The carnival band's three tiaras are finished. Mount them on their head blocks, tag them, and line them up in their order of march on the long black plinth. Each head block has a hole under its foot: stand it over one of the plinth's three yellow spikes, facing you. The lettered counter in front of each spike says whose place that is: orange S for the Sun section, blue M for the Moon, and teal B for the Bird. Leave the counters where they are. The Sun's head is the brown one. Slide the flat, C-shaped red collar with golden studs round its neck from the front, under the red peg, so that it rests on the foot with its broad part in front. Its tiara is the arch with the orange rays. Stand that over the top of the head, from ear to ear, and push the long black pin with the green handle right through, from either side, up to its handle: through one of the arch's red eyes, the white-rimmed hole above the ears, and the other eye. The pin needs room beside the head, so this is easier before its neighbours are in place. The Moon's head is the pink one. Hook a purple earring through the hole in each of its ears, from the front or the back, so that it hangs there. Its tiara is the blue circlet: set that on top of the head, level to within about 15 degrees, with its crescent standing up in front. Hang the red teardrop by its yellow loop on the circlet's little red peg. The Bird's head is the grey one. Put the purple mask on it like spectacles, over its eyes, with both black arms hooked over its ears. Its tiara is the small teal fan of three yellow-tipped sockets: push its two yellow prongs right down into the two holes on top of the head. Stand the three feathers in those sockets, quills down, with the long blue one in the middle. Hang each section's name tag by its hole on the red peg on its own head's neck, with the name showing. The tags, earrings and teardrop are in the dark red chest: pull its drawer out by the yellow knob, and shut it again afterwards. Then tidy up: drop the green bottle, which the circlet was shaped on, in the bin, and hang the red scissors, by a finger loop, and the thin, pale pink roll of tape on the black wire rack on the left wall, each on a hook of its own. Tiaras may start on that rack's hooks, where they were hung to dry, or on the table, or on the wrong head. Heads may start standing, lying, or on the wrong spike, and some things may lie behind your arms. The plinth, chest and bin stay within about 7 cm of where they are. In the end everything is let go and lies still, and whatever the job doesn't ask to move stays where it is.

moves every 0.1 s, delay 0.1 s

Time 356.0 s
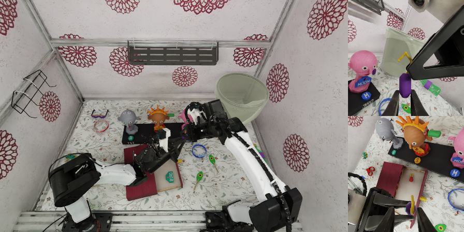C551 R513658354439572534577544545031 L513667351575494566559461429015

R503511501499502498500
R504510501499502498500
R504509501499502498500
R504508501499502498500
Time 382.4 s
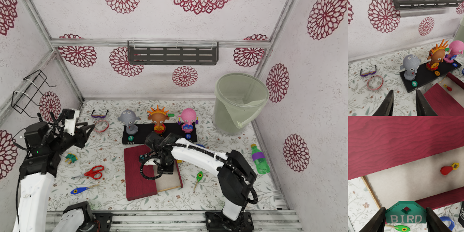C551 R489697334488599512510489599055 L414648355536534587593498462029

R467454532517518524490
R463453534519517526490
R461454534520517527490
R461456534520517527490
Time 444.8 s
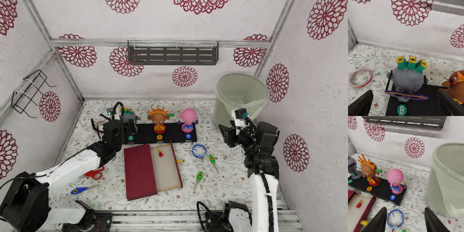C551 R555645357463533587592501539052 L438671376489536592597485518089

L477520455485479487500
L474521458485478487500
L474518460485478487500
L473515463486478486495
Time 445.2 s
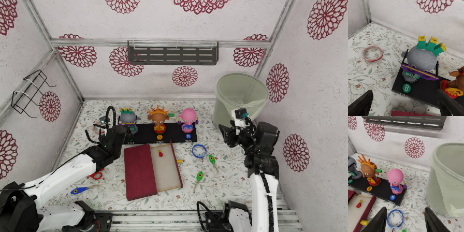C551 R555645357463533587592501539052 L434676365479550584589475537089

L473514463487478486495
L473515463487478487486
L474516463486478487489
L475516464485479487478
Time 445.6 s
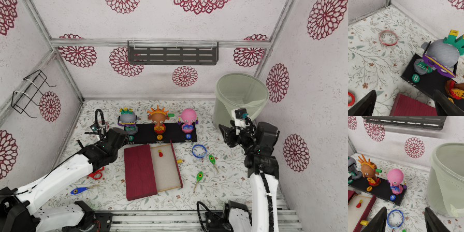C551 R555645357463533587592501539052 L428680356472562573576467557074

L476516464485479486484
L476516463485480485484
L477517462485480485492
L479516461484481485480
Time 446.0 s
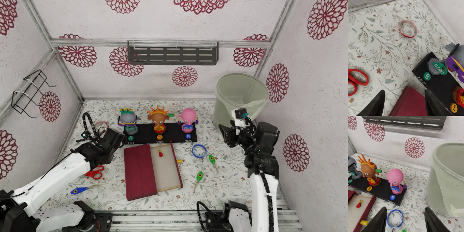C551 R555645357463533587592501539052 L423684349468573560557464574051

L480517461484481485483
L481517461483482485484
L481517460483482485492
L482518459483482485488
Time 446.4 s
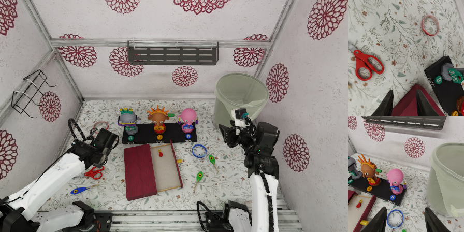C551 R555645357463533587592501539052 L417687342470583546536464586028

L484519457482482484491
L485521456481483484495
L485524454480483484500
L487527453480484484500
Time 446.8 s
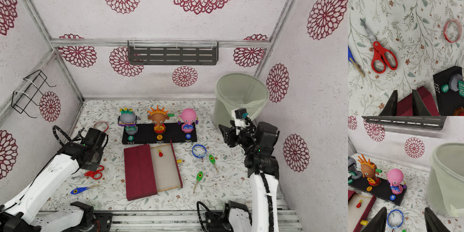C551 R555645357463533587592501539052 L411691336477591533512469594019

L490527453480484484500
L492528454481485483500
L494527456482485483500
L499521463485490486500
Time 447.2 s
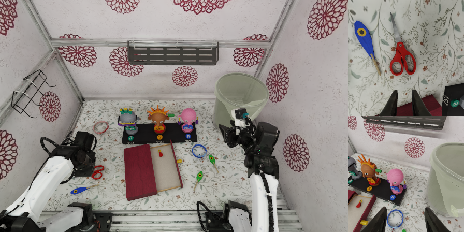C551 R555645357463533587592501539052 L405698328486597519490480597019

L502519467486493488500
L503517471487494489500
L502518471487494490500
L503517473488495490500
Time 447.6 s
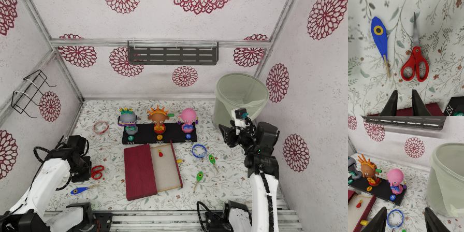C551 R555645357463533587592501539052 L403702324493599512478486597019

L505514476489497492500
L505512477490498493500
L506511478490498493500
L505512477489498493500
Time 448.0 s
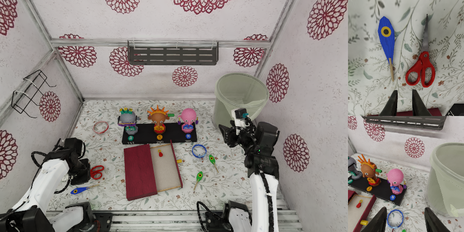C551 R555645357463533587592501539052 L402705322496599510474489596019

L505512477489498494500
L505512477489498494500
L506509478490499494500
L506507479490499495500
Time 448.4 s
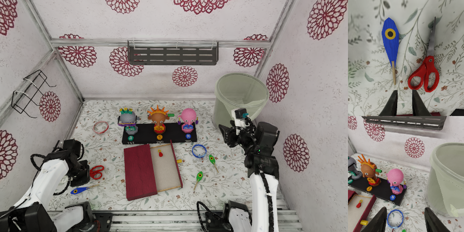C551 R555645357463533587592501539052 L402707321498600508471492595019

L508505480491500495500
L508505480491501495500
L508504480491500495500
L508504480491500496500
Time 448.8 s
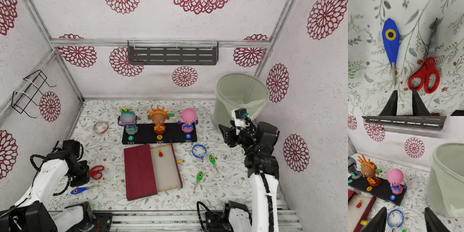C551 R555645357463533587592501539052 L402707321499600508471492595019

L507504481491500496500
L505503483492500497500
L504502488494500498500
L502500493497500499500
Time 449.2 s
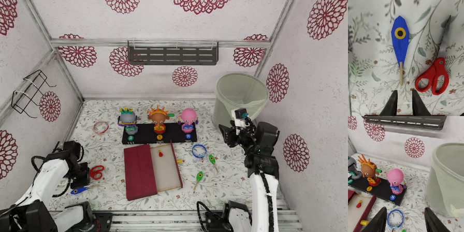C551 R555645357463533587592501539052 L403708317502600502470499596019

L501500496
hold
hold
hold
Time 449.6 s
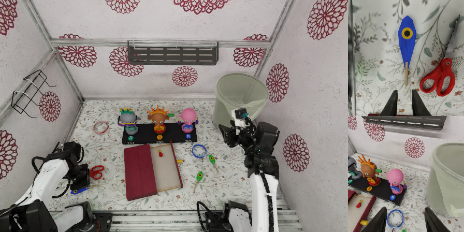C551 R555645357463533587592501539052 L403708316502600500470501596019

hold
hold
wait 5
L499510505502500501500
L499518509503500501500
